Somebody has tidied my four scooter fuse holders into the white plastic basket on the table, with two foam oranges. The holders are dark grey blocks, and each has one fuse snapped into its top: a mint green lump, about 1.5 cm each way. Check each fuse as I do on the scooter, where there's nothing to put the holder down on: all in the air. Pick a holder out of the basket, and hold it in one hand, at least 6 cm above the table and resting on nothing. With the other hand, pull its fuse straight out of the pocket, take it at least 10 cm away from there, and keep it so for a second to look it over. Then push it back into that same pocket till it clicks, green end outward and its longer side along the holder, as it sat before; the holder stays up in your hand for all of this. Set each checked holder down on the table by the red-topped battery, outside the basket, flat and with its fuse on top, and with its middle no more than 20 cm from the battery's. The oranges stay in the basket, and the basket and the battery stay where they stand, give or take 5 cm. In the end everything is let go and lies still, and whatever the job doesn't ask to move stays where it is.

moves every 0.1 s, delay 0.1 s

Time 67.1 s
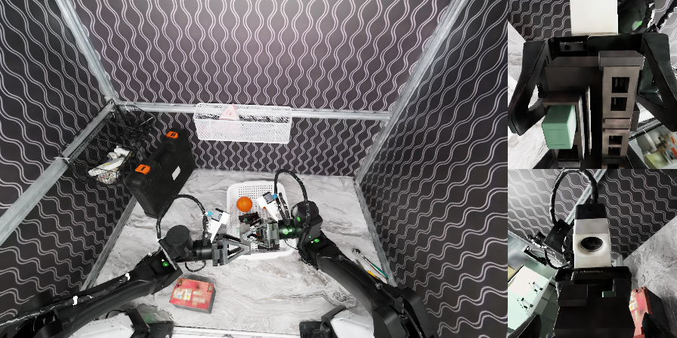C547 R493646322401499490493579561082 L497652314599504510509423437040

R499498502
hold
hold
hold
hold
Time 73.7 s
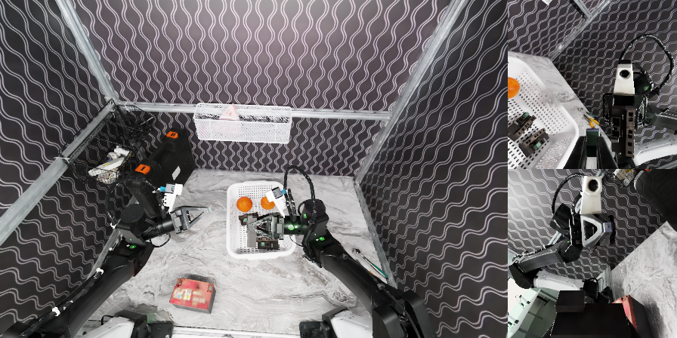C547 R498645328400499501500577563042 L464643340592500539526425439010

L497512497494500501491
L500511496494501501491
L500510496495501501491
L499510497495500501491
L499510497495500501491
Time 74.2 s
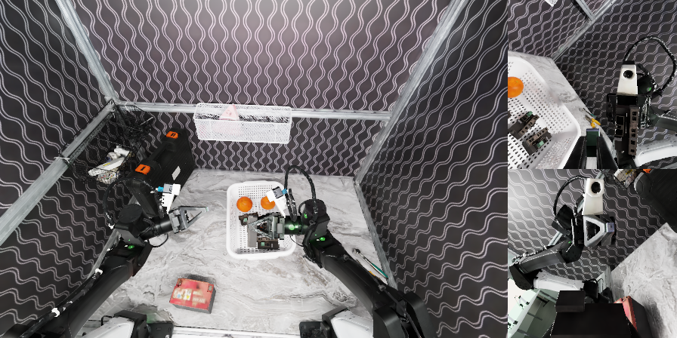C547 R498645328400499501500578563042 L464643340592500539526424440010

L499509497495500501491
L500506498496500501491
L500504499
hold
hold
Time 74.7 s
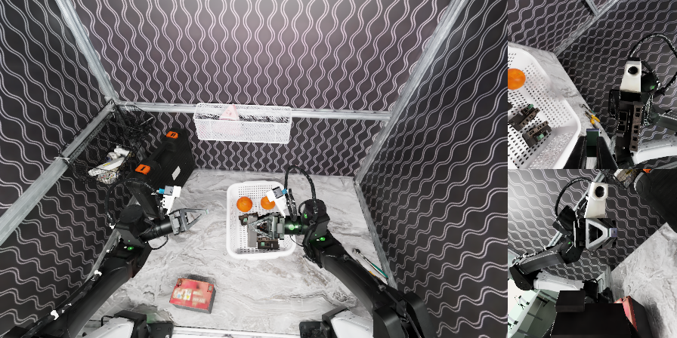C547 R498645328400499501500578563042 L463646339592503539527421444010

hold
hold
hold
hold
hold
hold
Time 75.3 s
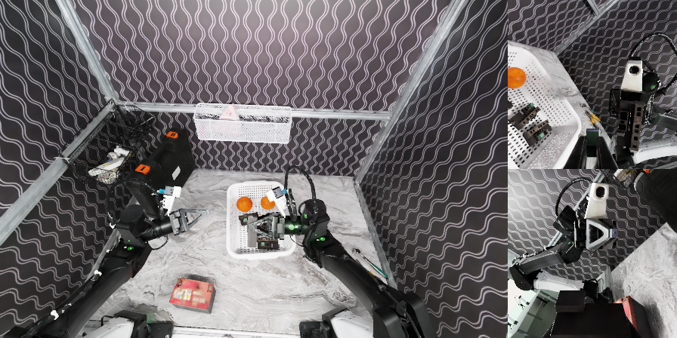C547 R498645328400499501500578563042 L464646339592504538526422444010

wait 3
R499500499500499500490 L505499495501504500491
R498500497500498500490 L510499490501507500491
R495500493500496500490 L519499482501514499491
R493501490499494500490 L527500476500519499491
R492501488499493500490 L534501472500522499491
R490501486499492500490 L536501471499523499491
R490502486499492500490 L535499475499521499491
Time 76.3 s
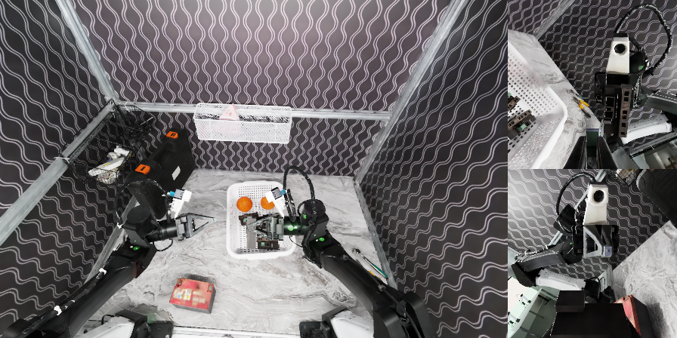C547 R497645326400499498498578563042 L473647330598503518514422439010

R490502487499493500490 L533496480500518499491
R491502490499494500490 L529493488500513499491
R492503492499495500490 L526492493501509498491
R493503495500496500490 L521492497501506498491
R493502496500496500490 L518493501500503499491
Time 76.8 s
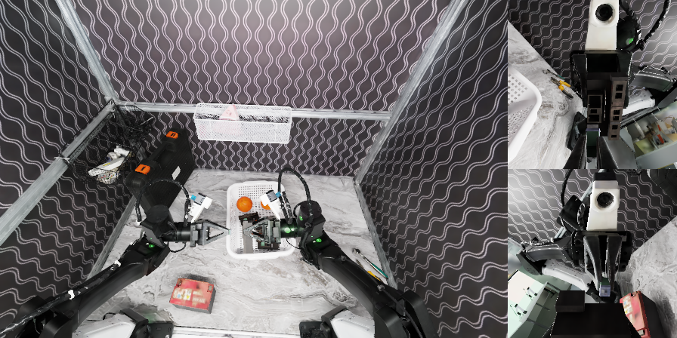C547 R494645323400499493495579562042 L484648323600503499502421439010

R494502497500497500490 L512492504
R495501497 L507492505
R496500498 L504495506
R497500498 L504497506
R497500499 L504496506
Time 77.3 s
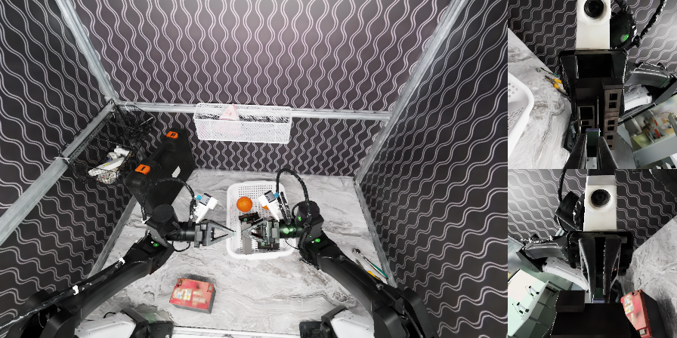C547 R494645323400499493495579561042 L486647322600503497500422438010

R497500499 L504496506
R497500499 L503497505
R498498498 L502498502
R499497498
R500497499
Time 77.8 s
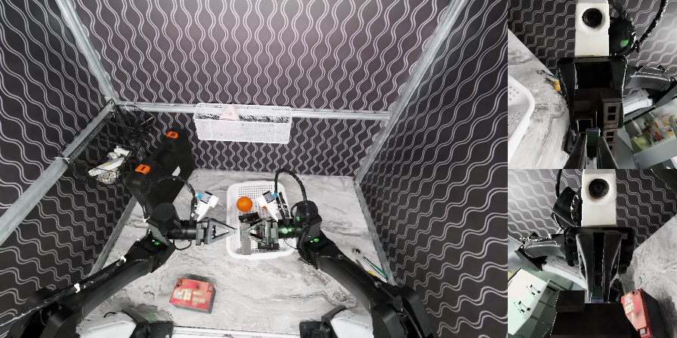C547 R493646322400499491494579561042 L487646323600502498501421438010

R500498499
hold
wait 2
L502501501
L504501501
L506501501
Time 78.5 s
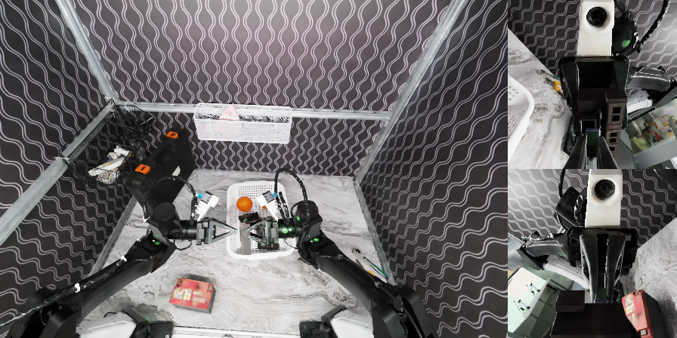C547 R493645322400499491494579561042 L488647323600503498501421439010

L506500501
L504499501
L503499502
L503499502
L503499501
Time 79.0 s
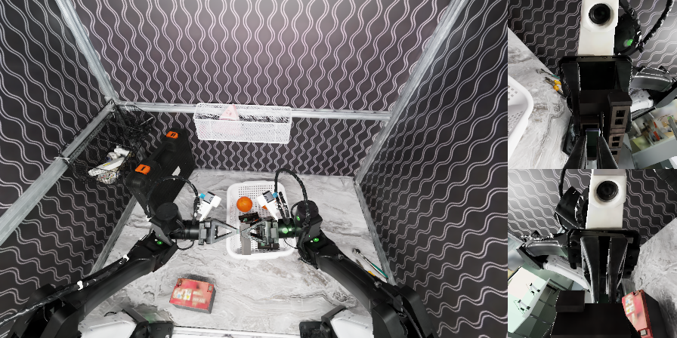C547 R493645322400499491494579562042 L488647323600503498501421439010

R500500497500498500490 L501499506501497499491
R500500495 L500500510501496499491
R500499495501497500490 L500500510501495500491
R499499493501496500490 L499500512501494500491
R499499491501495500490 L498501515500493500491
R500499490501494500490 L497501517500492500491
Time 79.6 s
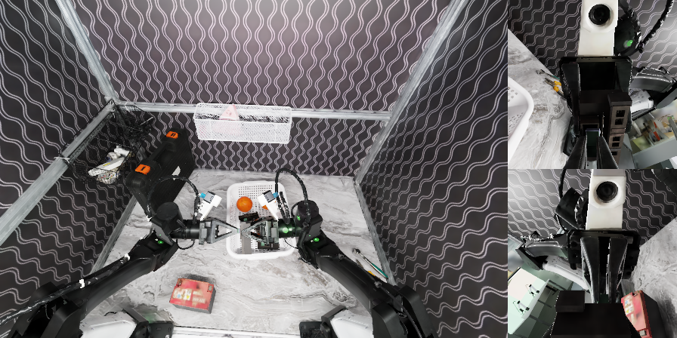C547 R493645323400499492494579562042 L489647324600502498501421439010

R500499488501494500490 L497502520500491500491
R499499487501493500490 L496502521500490500491
R499499486501493500490 L496502521499490500491
R499499486501492500490 L496502520499490500491
R499498486501493501490 L496502516499492501491
R499498486501493501490 L496503515499492501491
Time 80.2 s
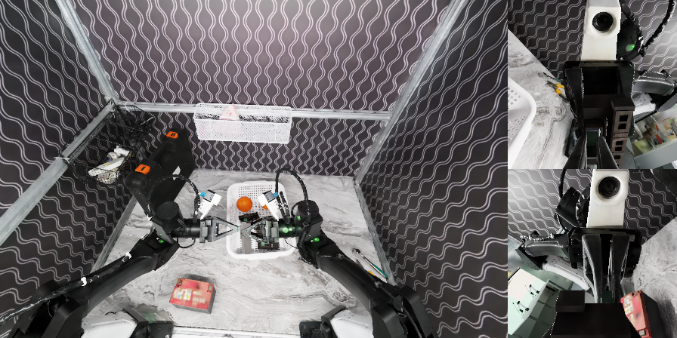C547 R493645323400499492494579561042 L489647325600502500501421439010

R499498486501493501490 L496503515499492501491
R499499486501493500490 L496503515499492501491
R499499487501493500490 L496503515499492501491
R499499487501493500490 L496503515499492501491
R499499487501493500490 L496503515499492501491
R499499487501493500490 L498503513499492501491
R498499487501493500490 L500503511500492501491
R497500487501493500490 L502503509500492501491
R497500487501493500490 L504503507500493501491
R496500488501494500490 L505503506500493501491
R496500488501494500490 L507503504500493501491
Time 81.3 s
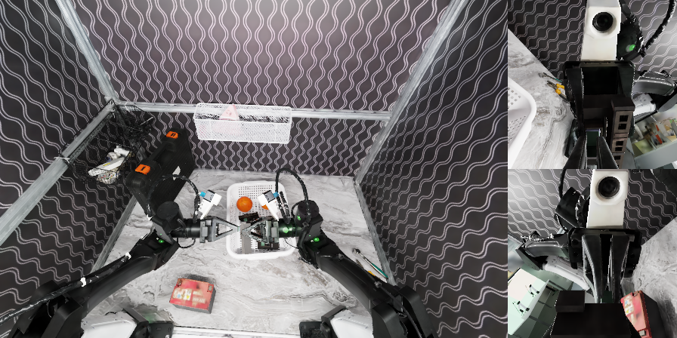C547 R493645323400499492494579561042 L489646325600502500502421439010

R496500488501494500490 L506503504500493501491
R495500488500494500490 L507503503500494501491
R495501489500494500490 L506503501500495501491
R495501489500494500490 L506503501501495501491
R495501489500494500490 L506503501501496501491
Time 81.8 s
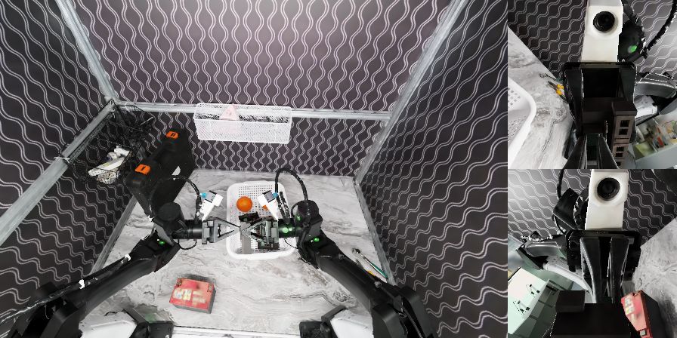C547 R493645323400499492494579562042 L490646325600503502504421439010

R495501489500494500490 L506503501501497501491
R495501489500494500490 L505504501501497500491
R495501489500494500490 L506503501501497500491
R495501489500494500490 L505503501501497500491
R495501489500494500490 L505503501501497500491
R495501489500494500490 L505504501
R495501489500494500490 L505503501
R496501492500496500490 L504502501501498500491
R498500495500498500490 L502502501501499500491
R499500497 L501501500
R499500500500500500490 L500500500501500500491
R499500499 L501500500501500500527
R499500499 L501500500501500500527
L501500499501500500520
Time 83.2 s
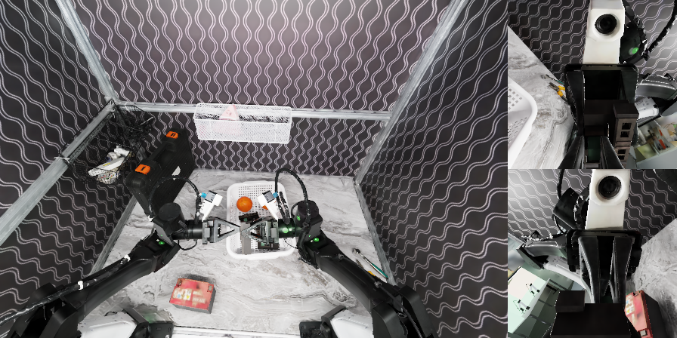C547 R493644322401498490492577563042 L490647326600504504505420440034

R500503504 L501498497
R500503504 L501498497
R500503504 L501498497
R500503504 L499497494502502499540
R500503503 L496496492502502498540
R500506504497502498490 L495494487503502497530
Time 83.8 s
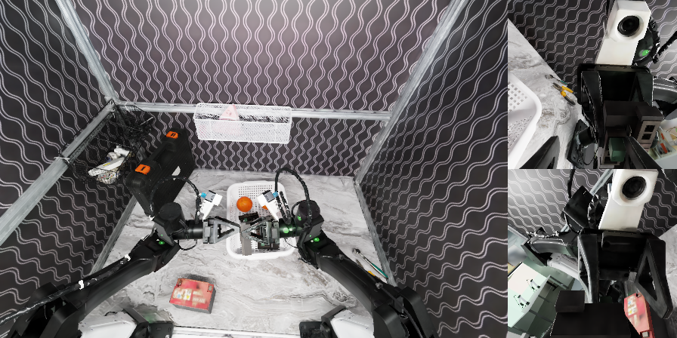C547 R492643320401498487490577563042 L490646326600503505506421439076

R501507507497503498490 L492497484501500497510
R501506507498503499490 L492503479500500498505
R501503506499503500490 L494507478
R501502504 L497508482
R501500503 L499508486498500499500
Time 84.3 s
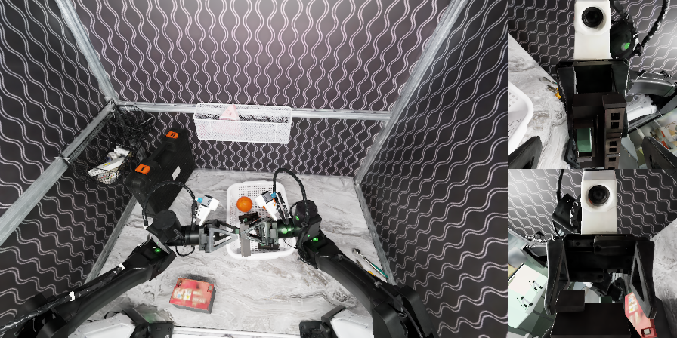C547 R492645321401499489492579561042 L489646320600500505503423436083

R501500502 L504507491
R501499501 L508507494498499500500
L511506497
L514507500
L512509500497501502500
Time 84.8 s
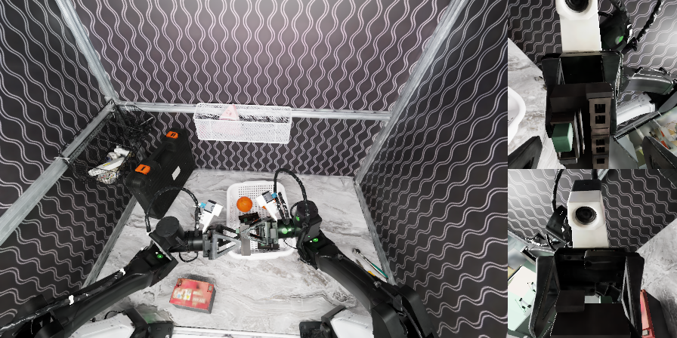C547 R492645322401499490492578562042 L494647317600500505503422437083

L510506498497503502500
L504501498498503501500
L502501498
L500503498
L499504498
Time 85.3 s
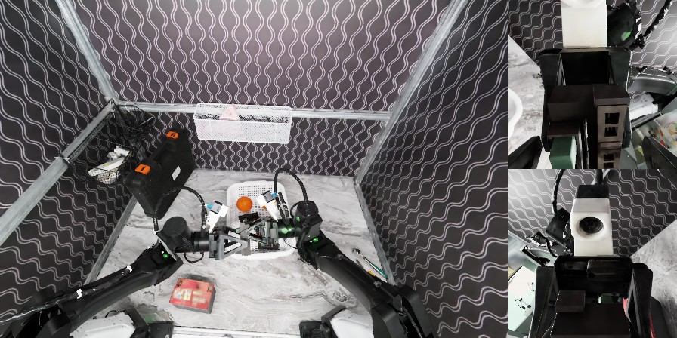C547 R492645322401498490492578562042 L496648317600501503503422438083

L499503498
L499503499
L499503499
L499503499
L499502499
L500501498
L500501499
hold
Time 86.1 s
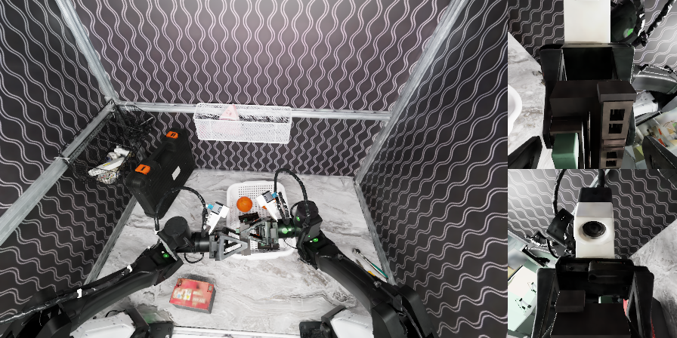C547 R492645322401498490492578562042 L496648316600502502503421439083

hold
hold
hold
L499500501501500500460
L499500501501500500460
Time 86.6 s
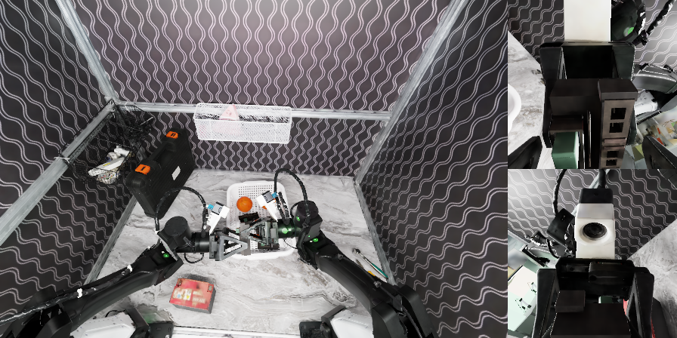C547 R492645322401498490492578562042 L496648316600502502503421439054

L499499501501500500460
L500499500501500500460
L500499500501500499460
L500499500501500499460
L500499500501500499460
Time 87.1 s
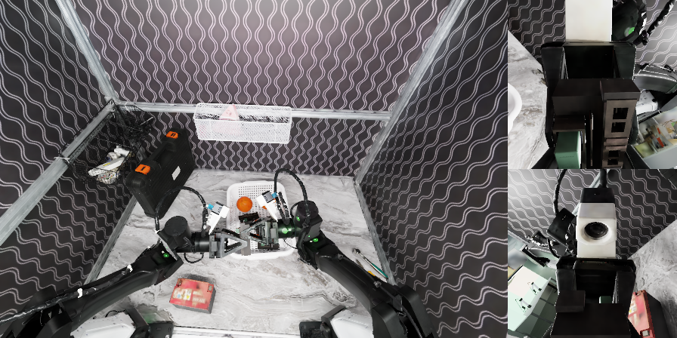C547 R492645322401498490492578562042 L496649316600502502503421439042

R500500500500500500517
R500500500500500500517
R500500500500500500516
hold
hold
hold
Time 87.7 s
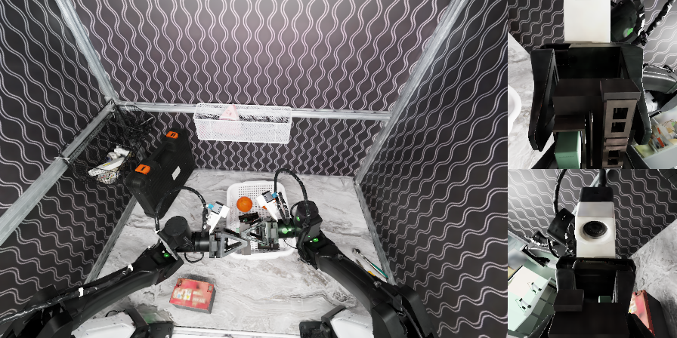C547 R492645322401498490492578562058 L496648316600501502502421438042

R510501503501501499524 L489502500499498501490
R520503506501502499524 L479504500498497503490
R525514516505510493512 L467514506496490509490
R524523520510517488500 L461523509494484516490
R519535522514519479500 L460537510491481523490
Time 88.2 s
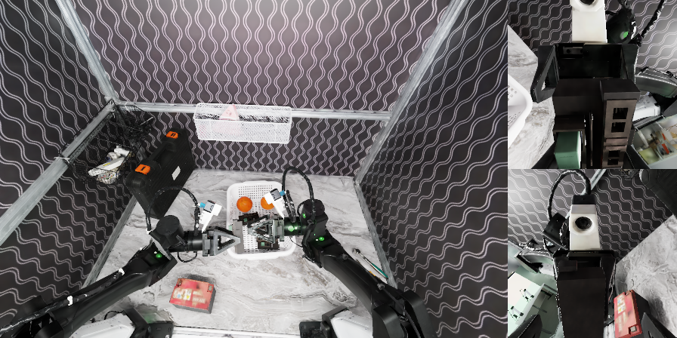C547 R500649327400505502505576565081 L486648319599507513513422439042

R516544526516520472500 L459551512488478529490
R517551526518516463496 L455562512486478535490
R520556524519511456500 L451563511486478539490
R522557519518503451490 L446561508486481544490
R523560515515497448492 L442560504486484547490
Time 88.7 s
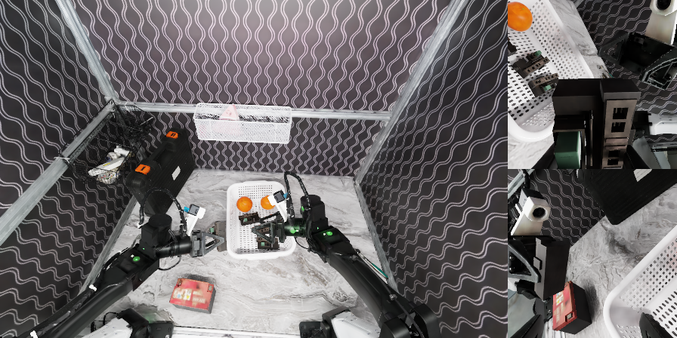C547 R506664339414544525546548574072 L471666326581547534558430459042

R524558508512489447489 L439560501484490550490
R525554504510484447493 L437563498481494552490
R526547503508478448492 L436561495478499552490
R527543501505474450495 L436556492477504551490
R527538500502471453500 L436554490475509549490
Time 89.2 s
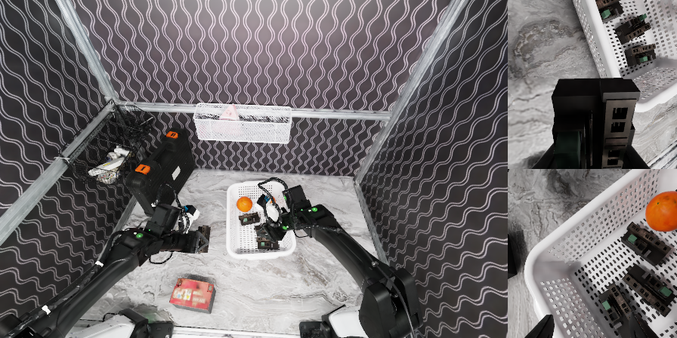C547 R512681344450584518548509587059 L452687331538589524591468474042

R528535498500469456500 L436553488473512547490
R526528496497470461500 L446559485477512538490
R524522495496471466500 L457562484481511529490
R521516494495474472500 L471554483487508519490
R518513493494477476500 L480548486492505512490
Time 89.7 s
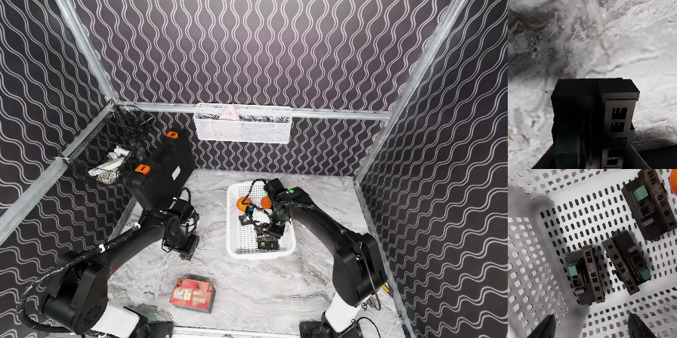C547 R518691348484599507518496598059 L438710331504600501594496467042

R515510492494481480500 L487534490496503507490
R512507492494484484500 L490525492498502505490
R509504491494489488500 L492515493497501504490
R507501491495493492500 L492509491496501504490
R505500490495495495500 L491505488495501504490
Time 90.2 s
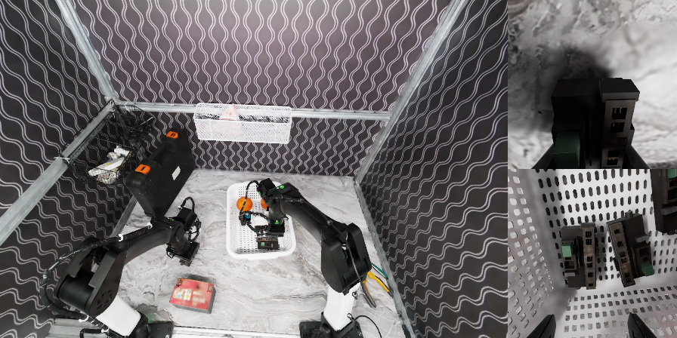C547 R521693348497600504505497600059 L437717332503600503594498465042

R503500490495497496500 L491504487494501505490
R502500490496497497500 L491504487494500505490
R502500491496498497500 L491504487494500505490
R501500492496498498500 L491504487495500504490
R501500495497499498500 L491504487495500504490
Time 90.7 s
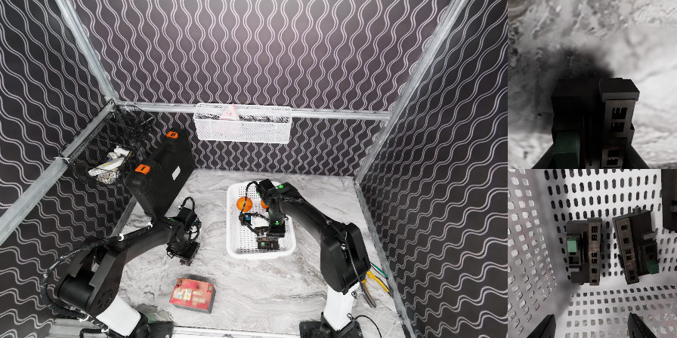C547 R522693346500600501502499600059 L437717332503600503594498465042

R501501497 L491504487495500504490
R500501498 L492504487495500504490
L492504488495500504490
L492504488495500504490
L492504488495500504490
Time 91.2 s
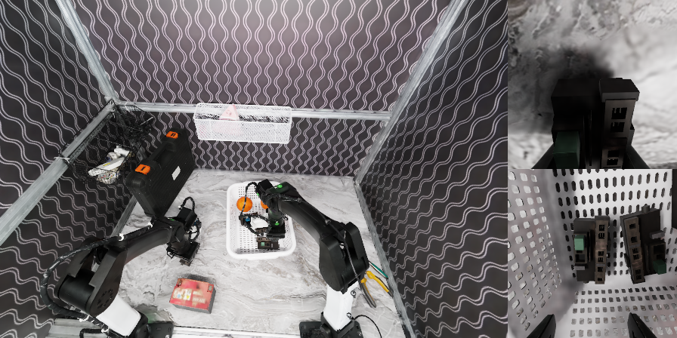C547 R522693346501600499502501600059 L437717332503600503594498465042

L492504488495500504490
R499510499 L496501495498500502490
R498519497500501500500 L500497502501500500490
R498530497 L500498502
R498536499501502501500 L500498501
R497536503502502501500 L500498501500500500516
R496535506503503502500 L500498501500500500516
R495533507503503502500 L500496501500500500514
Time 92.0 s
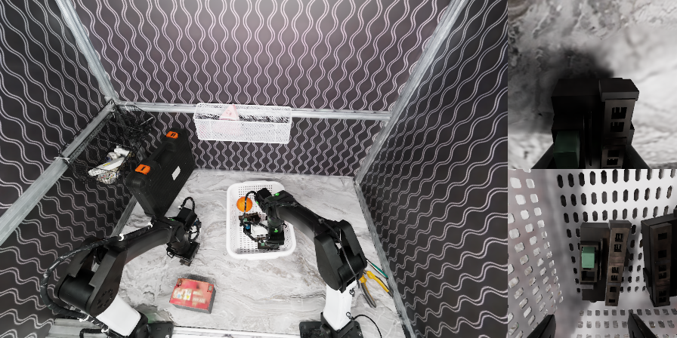C547 R522705343502600497501503600059 L436717330500600501594500465055

R496532506503503502500 L505493506502500497500
R496528506503502502500 L508493509504500496500
R496524507503502502500 L509493511505500495500
R496517507503502502500 L510493512505500495500
R497513505503502502500 L511493512505500495500
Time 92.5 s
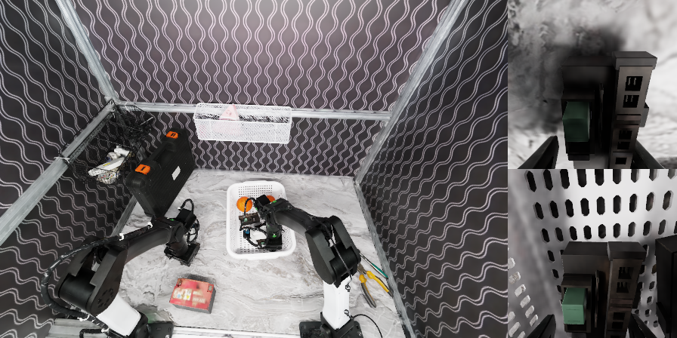C547 R521715345501600498501502600059 L434717329498600499594501465056

R499507503502502501500 L511493512505500495500
R500503501 L510493512505500495500
L510493511505500496500
L509493510505500496500
L507494507503500497500
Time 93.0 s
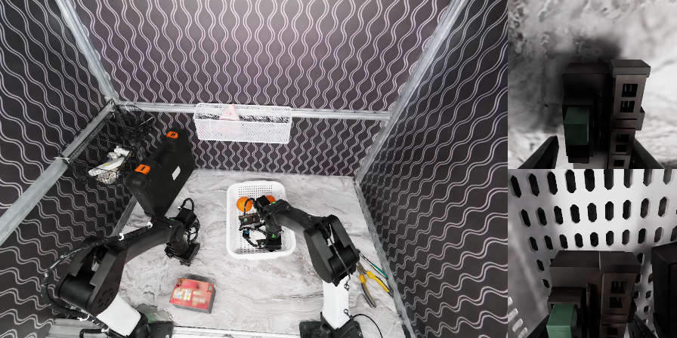C547 R521716345501600499501501600059 L436716331500600502594500465056

L504496504502499498500
L502498502
hold
hold
hold
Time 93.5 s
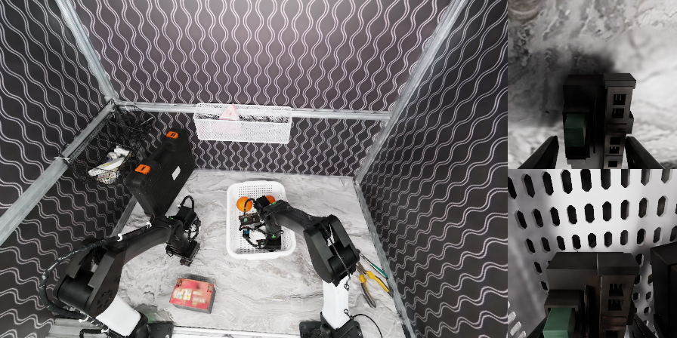C547 R521716345501600499503501600059 L437715332502600503594499465056

hold
hold
R500499500500500500460
R500499500500500500460
R500499500500500500460
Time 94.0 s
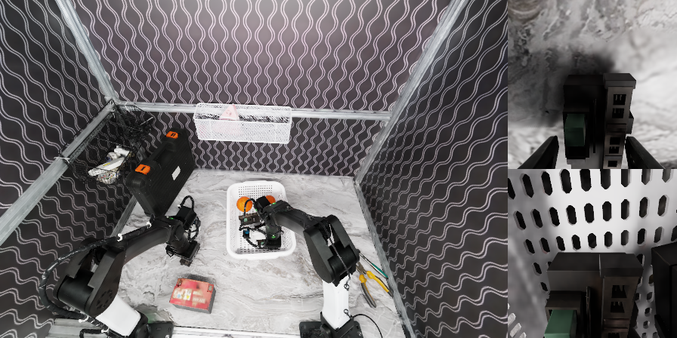C547 R521716345501600499503501600041 L437715332502600503594499466056

R500499500500500500460
R500499500500500500460
R500488500 L500490499
R499478501 L500479499
R498453500501501502490 L503456500502498496500
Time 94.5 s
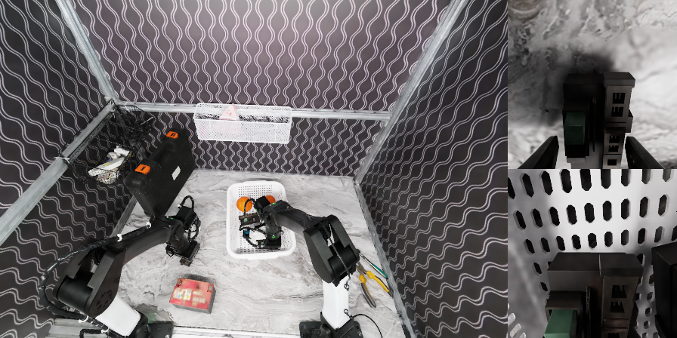C547 R521716345501600498503502600041 L437714332502600503594499465056

R495430502503503504490 L505438500504496493500
R486422496507512514490 L512439497507491482500
R479426488509521522490 L518449494509488472500
R473443479507526530490 L522464492509487464500
R468458477504528535490 L527471495510488460500
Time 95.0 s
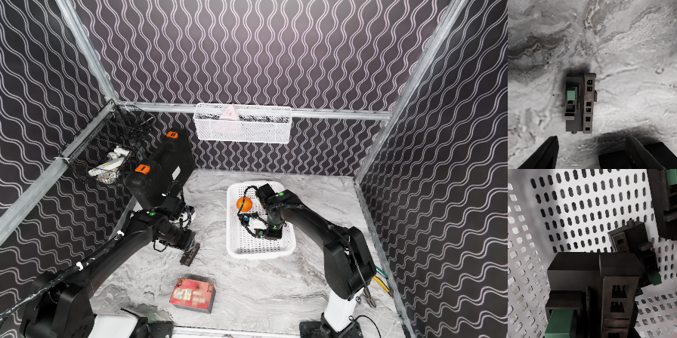C547 R517691342484598511523493597041 L442689332529593522594477475056

R462467482502528539490 L533470501512491456510
R456466489502528543490 L537464508515494454510
R451460493501526547490 L539456512516499452513
R449454494500523551490 L539450513518503452508
R448449494497519553490 L538444511518509453511
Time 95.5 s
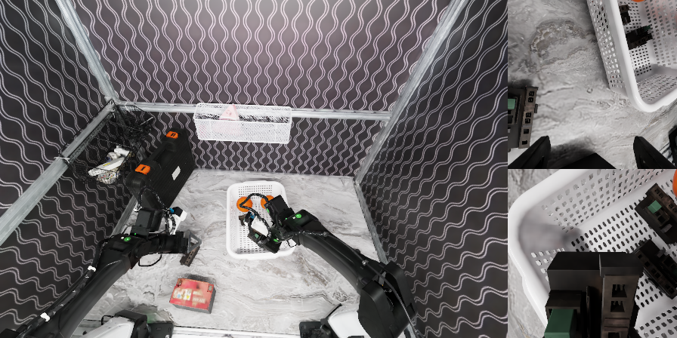C547 R506684333449583522554511583041 L453678332570562537571434477074

R447444493495516555490 L537440508519514455508
R446439492492510555490 L534437504519520460506
R446434490490506556490 L531437499519523465500
R450431489489500553490 L527441495518525471500
R454429486490496550490 L524449490517526477500
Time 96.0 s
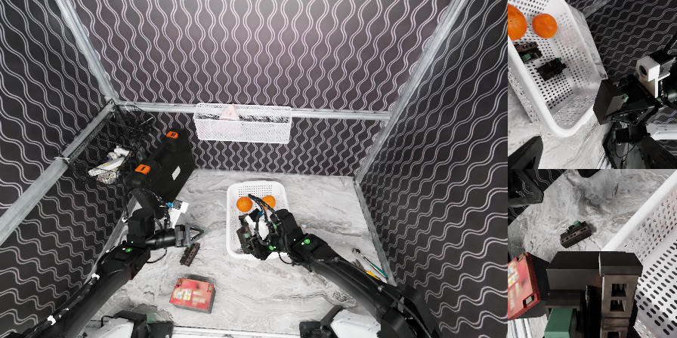C547 R492677327418553524552550569041 L464661333593521529532415458081

R462430485492492545490 L520458487516525483500
R469433484494490540490 L517465485515524487500
R476442484496490533490 L513473486514521491500
R481450484497490528490 L510477488513518493500
R486458485499490523490 L508481491512515495500
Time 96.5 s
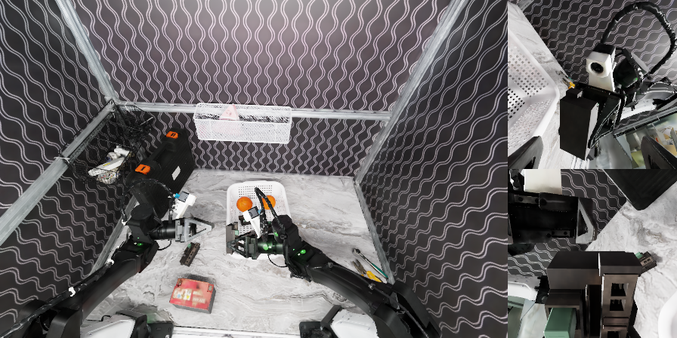C547 R481663322402518512522577560041 L470651329600502503503417444081

R490463488501491519490 L506483493512512496500
R494468492503494515490 L504487496510508498500
R496473494505496511490 L502490498508505499500
R498477495506497509490 L501493500506503499500
R498480497507497508490 L500496501505501499500
